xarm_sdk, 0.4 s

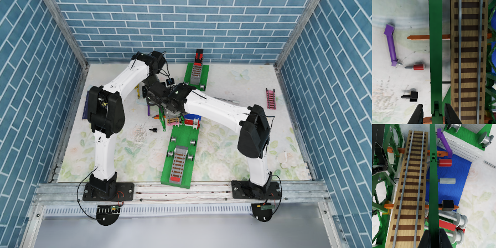R 308 18 176, 53 -7 -85, 17 -97 19, 11. L 384 113 121, -1 -15 -99, 13 -98 14, 25. Camera -171 13 890, 49 -3 -87, -1 -100 2
right.set_servo_cartesian([307.6, 18.2, 175.6, 167.4, -30.0, 16.1])
right.set_gripper_position(102)
left.set_servo_cartesian([384.3, 113.4, 120.7, 171.7, 1.4, 7.1])
left.set_gripper_position(232)

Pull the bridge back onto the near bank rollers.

right.set_servo_cartesian([307.4, 20.8, 175.8, 167.4, -29.9, 16.2])
right.set_gripper_position(0)
left.set_servo_cartesian([387.0, 110.1, 120.6, 171.0, 0.7, 7.1])
left.set_gripper_position(222)
